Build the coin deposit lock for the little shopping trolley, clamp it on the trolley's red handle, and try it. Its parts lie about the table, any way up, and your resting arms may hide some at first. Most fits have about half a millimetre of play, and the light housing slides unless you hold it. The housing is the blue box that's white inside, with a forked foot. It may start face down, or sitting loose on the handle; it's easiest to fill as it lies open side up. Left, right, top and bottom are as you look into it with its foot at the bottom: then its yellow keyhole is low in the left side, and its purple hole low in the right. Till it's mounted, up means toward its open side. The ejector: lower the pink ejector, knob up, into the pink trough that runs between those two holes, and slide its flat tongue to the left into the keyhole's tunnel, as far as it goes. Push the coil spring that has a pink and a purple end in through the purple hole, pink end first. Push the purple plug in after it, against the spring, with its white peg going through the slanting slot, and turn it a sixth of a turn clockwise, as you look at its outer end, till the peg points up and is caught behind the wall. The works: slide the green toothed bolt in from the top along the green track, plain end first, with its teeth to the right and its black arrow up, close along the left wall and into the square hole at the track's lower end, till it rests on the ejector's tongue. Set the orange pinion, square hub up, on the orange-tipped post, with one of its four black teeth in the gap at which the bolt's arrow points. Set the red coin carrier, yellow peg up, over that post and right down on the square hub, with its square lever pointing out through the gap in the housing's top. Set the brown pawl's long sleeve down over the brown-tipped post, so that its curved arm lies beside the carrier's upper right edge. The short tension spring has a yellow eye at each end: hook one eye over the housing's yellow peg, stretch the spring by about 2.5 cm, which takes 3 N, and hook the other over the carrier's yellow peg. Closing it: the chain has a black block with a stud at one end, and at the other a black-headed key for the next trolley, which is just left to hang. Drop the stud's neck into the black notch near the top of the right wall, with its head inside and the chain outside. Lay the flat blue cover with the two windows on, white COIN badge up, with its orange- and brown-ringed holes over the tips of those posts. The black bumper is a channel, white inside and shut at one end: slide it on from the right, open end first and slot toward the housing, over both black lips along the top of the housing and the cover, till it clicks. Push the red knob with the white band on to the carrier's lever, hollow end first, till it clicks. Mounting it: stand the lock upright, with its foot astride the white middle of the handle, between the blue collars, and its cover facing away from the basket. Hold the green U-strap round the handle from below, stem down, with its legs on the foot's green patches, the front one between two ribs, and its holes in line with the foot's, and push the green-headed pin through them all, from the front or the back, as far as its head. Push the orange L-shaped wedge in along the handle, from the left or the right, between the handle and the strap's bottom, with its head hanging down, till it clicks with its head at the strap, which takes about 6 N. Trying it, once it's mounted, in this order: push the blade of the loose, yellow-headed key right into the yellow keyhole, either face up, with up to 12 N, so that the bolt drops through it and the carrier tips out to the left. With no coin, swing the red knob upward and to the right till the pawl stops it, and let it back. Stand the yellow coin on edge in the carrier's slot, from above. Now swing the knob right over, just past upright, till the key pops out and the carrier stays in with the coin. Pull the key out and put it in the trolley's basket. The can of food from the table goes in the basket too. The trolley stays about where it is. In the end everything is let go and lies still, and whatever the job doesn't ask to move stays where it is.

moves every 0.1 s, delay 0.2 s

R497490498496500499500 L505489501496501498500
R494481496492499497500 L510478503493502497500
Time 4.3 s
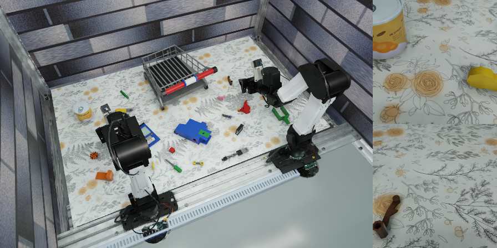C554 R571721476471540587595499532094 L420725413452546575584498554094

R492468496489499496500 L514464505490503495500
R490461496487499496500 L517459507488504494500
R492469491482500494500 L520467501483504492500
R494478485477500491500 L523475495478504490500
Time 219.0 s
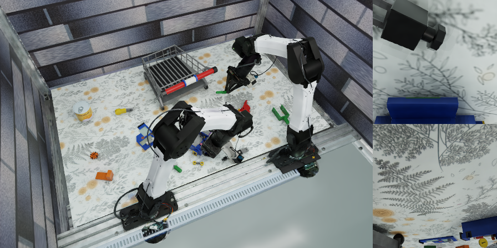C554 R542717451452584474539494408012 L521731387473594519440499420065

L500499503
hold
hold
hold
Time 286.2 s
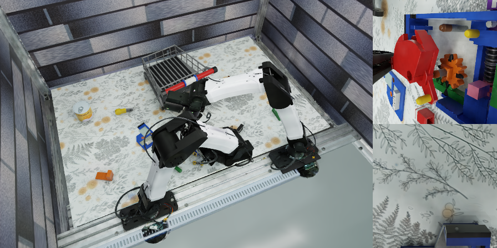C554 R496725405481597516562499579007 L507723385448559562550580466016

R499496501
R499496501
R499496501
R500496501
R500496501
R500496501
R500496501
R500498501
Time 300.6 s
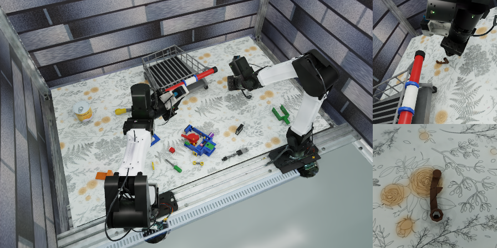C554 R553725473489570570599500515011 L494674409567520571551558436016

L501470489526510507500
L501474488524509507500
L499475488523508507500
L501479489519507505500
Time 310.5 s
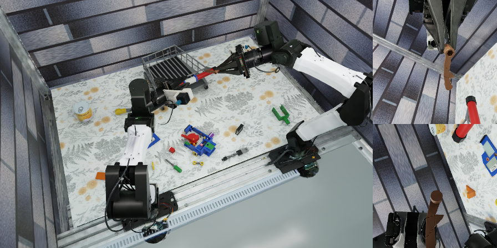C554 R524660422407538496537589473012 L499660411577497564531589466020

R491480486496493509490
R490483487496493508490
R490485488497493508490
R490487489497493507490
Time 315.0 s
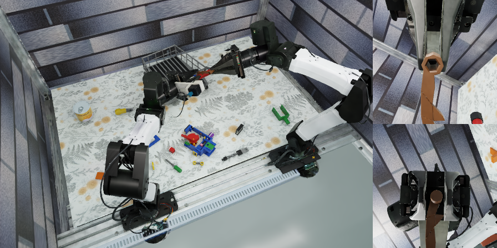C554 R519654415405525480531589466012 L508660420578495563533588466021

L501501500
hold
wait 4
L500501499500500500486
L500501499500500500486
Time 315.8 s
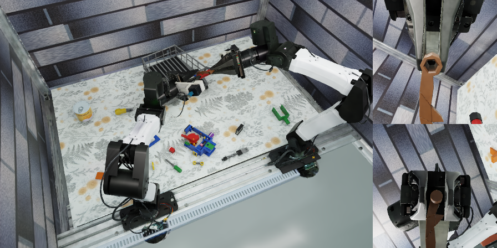C554 R519654415405525480531589466012 L508660420578495563533588465021

L500501499500500500493
hold
hold
hold
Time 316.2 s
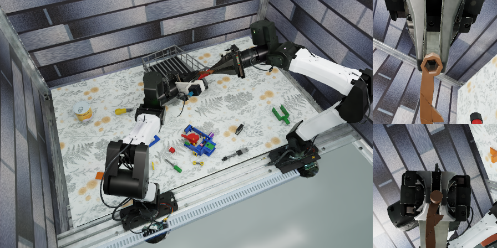C554 R519654415405525480531589466012 L508660420578495563533588465009

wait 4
R500500500500500500514
R500500500500500500508
R500500500500500500506
hold
hold
hold
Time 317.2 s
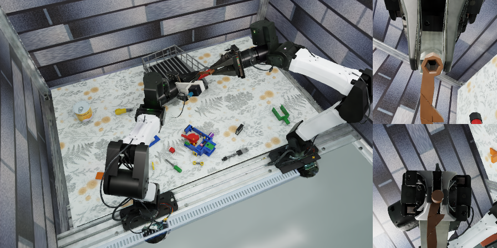C554 R519654415405525480531589466020 L508660419578495563533588465009

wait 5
R515496503
R529493506
R531492505
R532501505503497500500
R531512503506494500500
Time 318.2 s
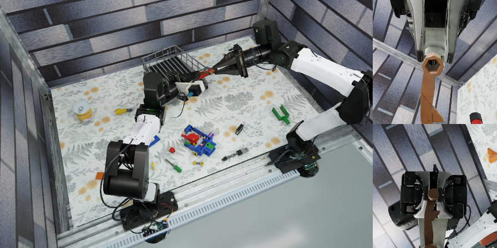C554 R524654418405526482531588465020 L508660419578495563533588466009

R530518505507493500500
R525529501509491500500 L497509497495499503500
R518539495509489499500 L494517493491497506500
R514546494510488499500 L491524491487496508500
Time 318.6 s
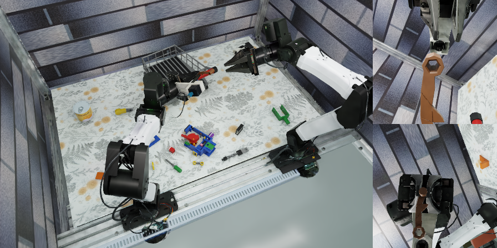C554 R533658421406528482532590471020 L508660419578496563533588465009

R510548494511488499500 L491530494485496509500
R507547494512488500500 L492536498483496510500
R504547493513489501500 L493539500482496511500
R502545492513489501500 L493535500483496512500
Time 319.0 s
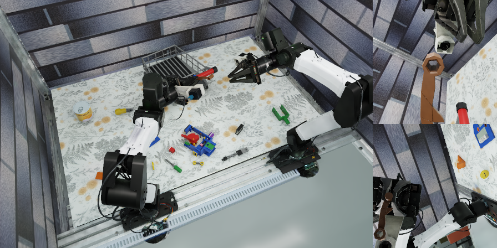C554 R536673420409533475537591483020 L507666416576508564527586457009

R499544491514489502500 L494528500484497512500
R497543492514489502500 L494524500486498512500
R494543490515489502500 L495525500486499512500
R492543489515490502500 L496529499485499512500
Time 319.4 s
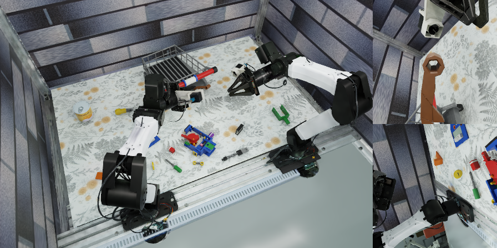C554 R537688417412536470539592496020 L505676415571527565520581445009

R491543489516491502500 L497531499484500512500
R488542489515491502500 L497530498484500512500
R485540489515492502500 L497528497485501513500
R483539489515492502500 L497527496485502513500
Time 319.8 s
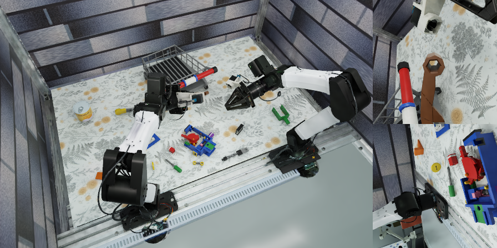C554 R535702410416540464539591511020 L504684415566544560511574434009

R478534488514493503500 L497526495485502513500
R473530488513494503500 L497526495485503513500
R469526488512495503500 L497526494485503512500
R477516496509499503500 L497528492483504514500
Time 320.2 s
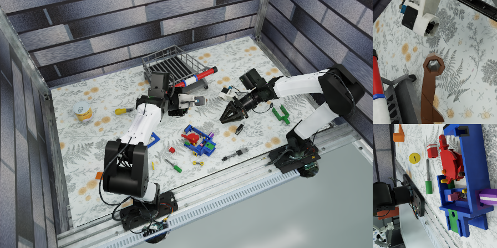C554 R530714403420544459537589525020 L503691413560560552501565424009

R486507504506502503500 L496531491481505515500
R493501508503503502500 L496531490480507517500
R497501506501503501500 L495532488479508517500
R499503505 L495531485478509517500
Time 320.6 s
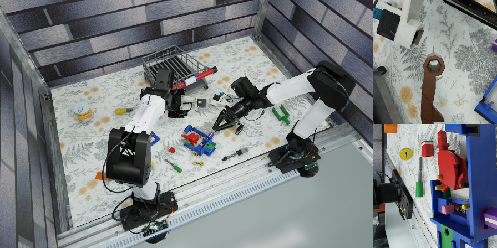C554 R525717401421545459533588533020 L502699412553575539490551415009

R499503504 L495530484478509517500
R500504502 L494528484477510517500
R501503501 L494526484477511517500
R501502501 L495524487477512516500
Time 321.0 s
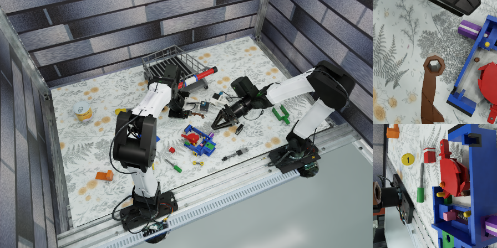C554 R524718401420545461533588533020 L502708410541589520475532408009

L496522489476512516500
L497520489481509511500
L496518488485506507500
L495515485489503504500
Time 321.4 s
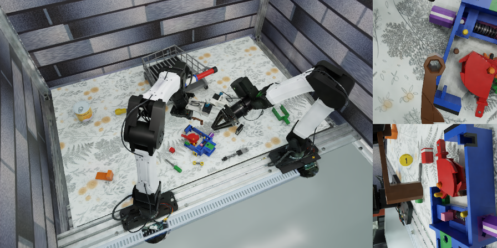C554 R524718402420545461534588532020 L502714412529596501462512408009

L498513490491502503500
L499515492492502502500
L500516493492502502500
L500516493493501501500
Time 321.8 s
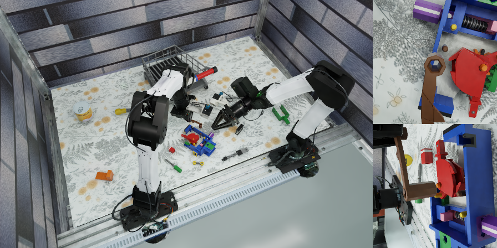C554 R524718402420545461534588532020 L501717411525597496460507409009

L500513494493501501500
L500511494494501501500
L500510493494501501500
L501509493494501500500
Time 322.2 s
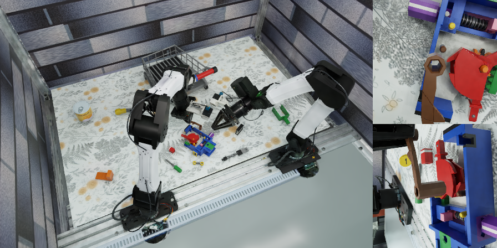C554 R524718402420545461534588532020 L501719411525597494459505409009

L501508493494501500500
L501508493494501500500
L501507494495500500500
L501503494496500500500
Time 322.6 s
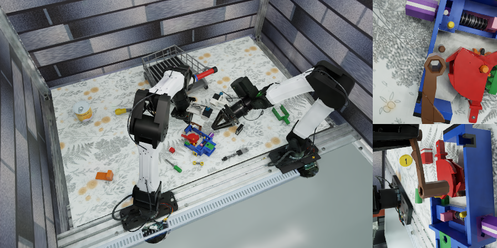C554 R524718402420545461534588532020 L501720410524597493459503409009

L501500495
L501499497
L501499498
hold
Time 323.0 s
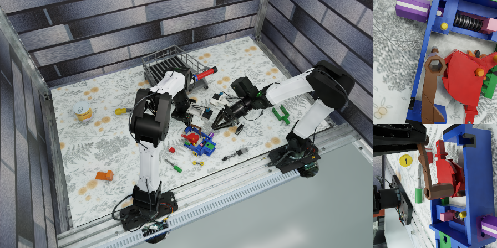C554 R524718402420545461534588532020 L501721409523597490458500409009

hold
hold
hold
L501499502
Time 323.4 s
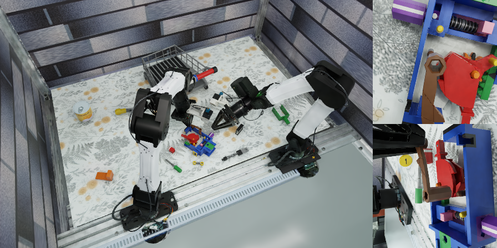C554 R524718402420545461534588532020 L501721408524597489458500409009

L500499502
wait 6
L500503499501497499500
L501505498501495498500
L501508496502493497500
L501505497502494497500
L501500500504496497500
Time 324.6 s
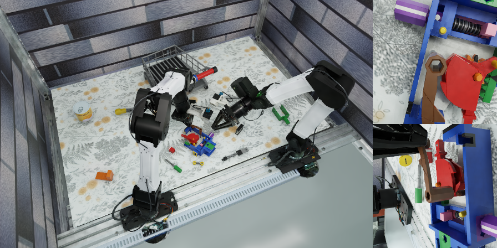C554 R524718402420545461534588532020 L501723408525596488461499408009

L499498502504497499500
L499498502503498499500
L499498502503498500500
L499498502503499500500
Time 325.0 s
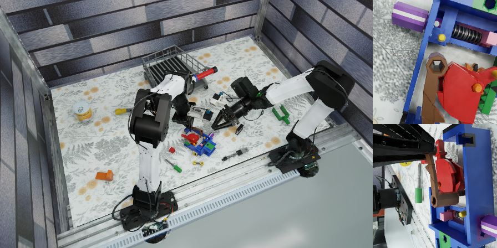C554 R524718402420545461534588532020 L502724407527596489463500407009

L499498501503499500500
L498497502
L499498501
L499498501
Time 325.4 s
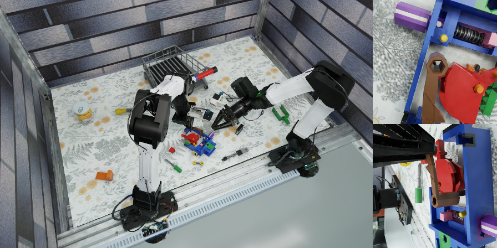C554 R524718402420545461534588532020 L502723407528596491464502407009

L499499500
L498499499
L498499499
hold
hold
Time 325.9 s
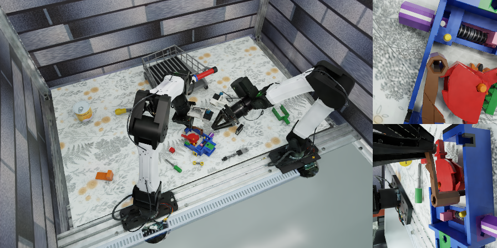C554 R524718402420545461534588532020 L502723408528596493464503407009

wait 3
L499501500500500501500
L498502503500501503500
L498502504500500503500
L498502504501499503500
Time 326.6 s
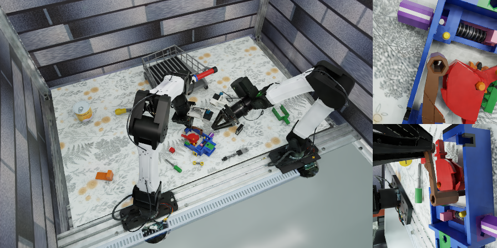C554 R524718402420545461534588532020 L501723408526596493464503407009

L499503504500500501500
L498504503500501500500
L497506502
L497507502499501500500
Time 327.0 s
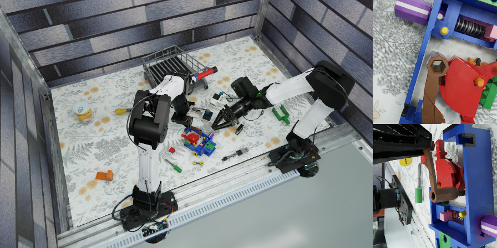C554 R524718402420545461534588532020 L501723408525596493464502407009

L500507500
L503507499498500501500
L506507498
L506507498
L506508498
L503507500
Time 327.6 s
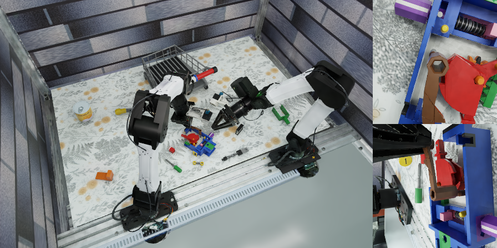C554 R524718402420545461534588532020 L501723408525596493464502407009

L499507502
L497507504499501500500
L498506506
L499505508500501500500
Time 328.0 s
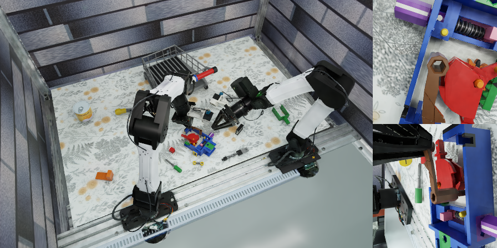C554 R524718402420545461534588532020 L501723408525597493464502407009

L499506505
L501508502499500500500
L502510499498500501500
L503509498
